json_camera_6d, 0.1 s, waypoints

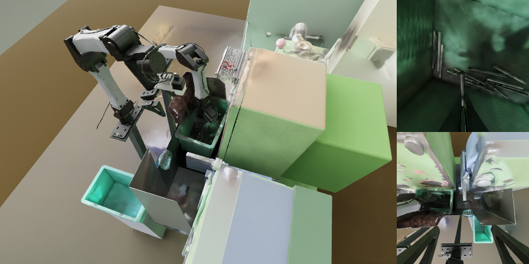R -106 -99 767, 45 60 66, -32 80 -51, 92. L 14 -68 1376, -4 40 91, -9 91 -40, 6. Camera 1200, -1 -53 -85
{"right": {"position": [-0.106, -0.099, 0.767], "rotation": [0.837, -0.020, -0.546, -0.317, 0.797, -0.515], "gripper": 0.092}, "left": {"position": [0.014, -0.068, 1.376], "rotation": [0.995, 0.100, -0.001, -0.092, 0.910, -0.404], "gripper": 0.006}}

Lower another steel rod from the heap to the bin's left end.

{"right": {"position": [-0.106, -0.100, 0.767], "rotation": [0.837, -0.020, -0.546, -0.317, 0.797, -0.515], "gripper": 0.092}, "left": {"position": [0.032, -0.081, 1.409], "rotation": [0.958, 0.246, -0.144, -0.281, 0.903, -0.326], "gripper": 0.000}}
